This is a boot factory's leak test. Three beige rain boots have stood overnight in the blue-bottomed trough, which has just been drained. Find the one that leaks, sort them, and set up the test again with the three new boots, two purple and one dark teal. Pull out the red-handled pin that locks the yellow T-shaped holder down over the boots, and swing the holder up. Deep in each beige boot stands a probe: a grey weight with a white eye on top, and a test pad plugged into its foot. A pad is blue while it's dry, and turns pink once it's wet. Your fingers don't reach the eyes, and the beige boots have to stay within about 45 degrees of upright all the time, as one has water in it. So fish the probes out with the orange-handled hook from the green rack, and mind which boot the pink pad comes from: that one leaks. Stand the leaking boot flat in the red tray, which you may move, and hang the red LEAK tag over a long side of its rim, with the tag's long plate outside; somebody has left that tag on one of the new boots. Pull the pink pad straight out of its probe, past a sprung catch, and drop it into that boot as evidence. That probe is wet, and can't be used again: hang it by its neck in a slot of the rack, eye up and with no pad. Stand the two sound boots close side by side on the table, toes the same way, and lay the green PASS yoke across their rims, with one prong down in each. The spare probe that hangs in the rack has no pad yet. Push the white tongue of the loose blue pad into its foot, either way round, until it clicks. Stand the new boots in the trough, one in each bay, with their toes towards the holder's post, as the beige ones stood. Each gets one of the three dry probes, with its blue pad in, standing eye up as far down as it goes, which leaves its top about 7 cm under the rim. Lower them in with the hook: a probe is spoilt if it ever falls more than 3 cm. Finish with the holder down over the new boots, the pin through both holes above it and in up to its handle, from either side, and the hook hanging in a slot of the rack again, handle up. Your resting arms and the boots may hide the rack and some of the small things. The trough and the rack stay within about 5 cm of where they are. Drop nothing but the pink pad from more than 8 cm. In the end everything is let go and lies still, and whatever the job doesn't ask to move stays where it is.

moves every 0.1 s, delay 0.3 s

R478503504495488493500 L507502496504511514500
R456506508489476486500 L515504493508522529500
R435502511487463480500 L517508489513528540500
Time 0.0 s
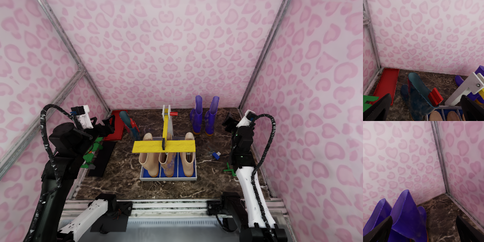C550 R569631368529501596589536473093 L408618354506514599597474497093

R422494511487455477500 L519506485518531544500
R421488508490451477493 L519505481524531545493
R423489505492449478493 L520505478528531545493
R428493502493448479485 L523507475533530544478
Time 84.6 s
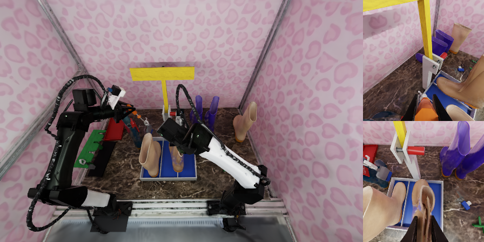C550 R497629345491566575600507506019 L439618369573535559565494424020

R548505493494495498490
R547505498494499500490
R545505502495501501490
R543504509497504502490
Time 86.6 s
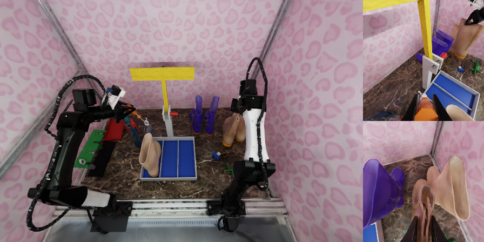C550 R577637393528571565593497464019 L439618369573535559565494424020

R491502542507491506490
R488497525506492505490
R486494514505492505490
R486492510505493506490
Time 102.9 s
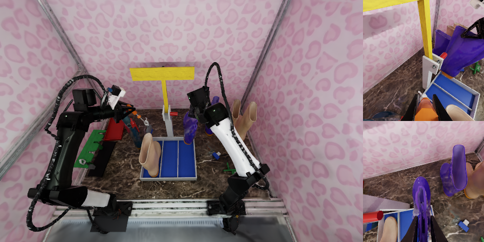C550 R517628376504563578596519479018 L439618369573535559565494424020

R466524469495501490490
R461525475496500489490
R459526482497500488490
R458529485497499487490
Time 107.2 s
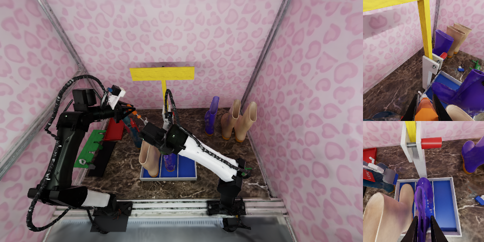C550 R480638347498568573599510494018 L439618369573535559565494424020

R495507500500501495490
R490514500500501493490
R487522499499501491490
R488526498499501491490
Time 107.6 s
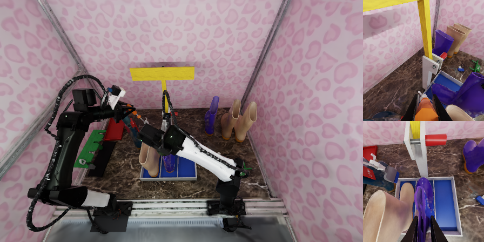C550 R479639347498568573599509495018 L439618369573535559565494424020

R493526498499501494490
R499524499500501496490
R502519500500501497490
R504512499
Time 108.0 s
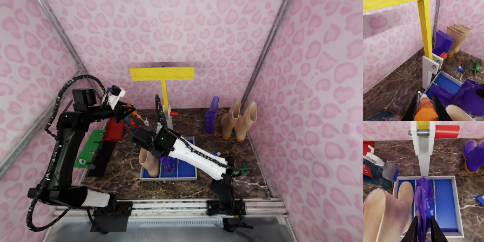C550 R475644347502569573600503495018 L439618369573535559565494424020

R504505499
R505504499502501502490
R506502498
R506501498
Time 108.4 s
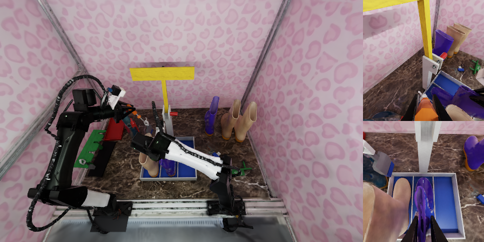C550 R473653347505570572600498495018 L439618369573535559565494424020

R507501498
R507504499
R506506499
R505506499
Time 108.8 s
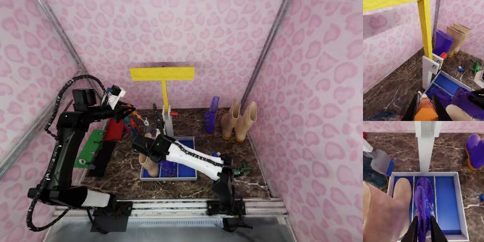C550 R473655347504569572600500494018 L439618369573535559565494424020

R504506500
R503505500
R503505500
R503505500
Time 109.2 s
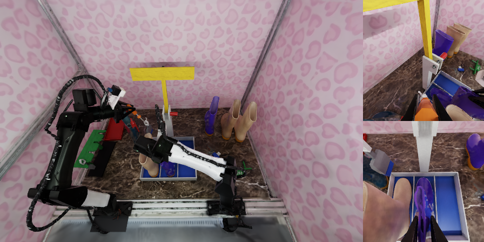C550 R474655346503569573600502494018 L439618369573535559565494424020

R503505500
R502505500
R502505500
R502505500
R502505499
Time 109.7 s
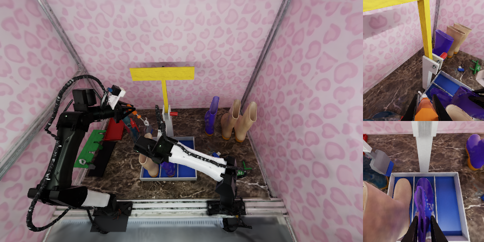C550 R474655346503568573600502494018 L439618369573535559565494424020

R501505499
R501505499
R501505499
R501505499
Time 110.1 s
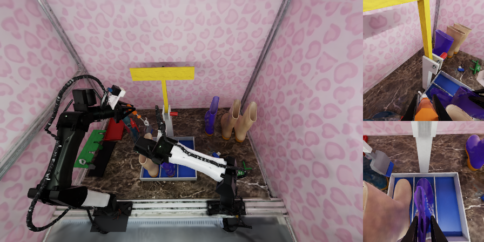C550 R474655346503567574600502494018 L439618369573535559565494424020

R501505499
R501504499
R501504499
R501504499
R501504499
R501504499
R501504499
R501504499
R501504499
R501504499
R501504499
R501504499
R501504499499500499540
R500503499499500499540
R499503499499500500539
R495500497498499502511
R494500497498499503506
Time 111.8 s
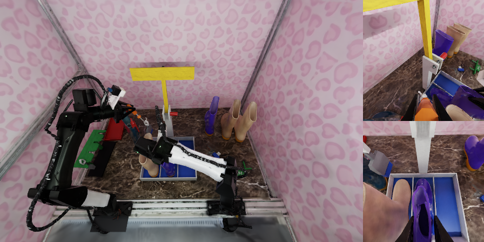C550 R475656347505567574600500493042 L439618369573535559565494424020

R494499497498499503500
R495499497498499503500
R496499498499499502500
R497499498
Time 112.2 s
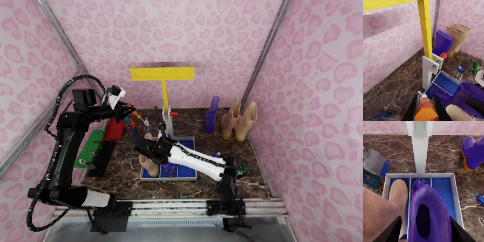C550 R476656347507567574600498493067 L439618369573535559565494424020

R498499499
R498499499
R498499499
R503487493499500498500
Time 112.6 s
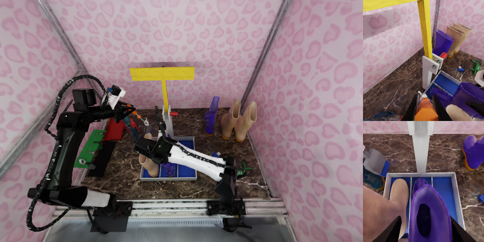C550 R475657347506568574600499493067 L439618369573535559565494424020

R509475486498499495500
R503460486498493498500
R499451487500488502500
R504441496502473508500
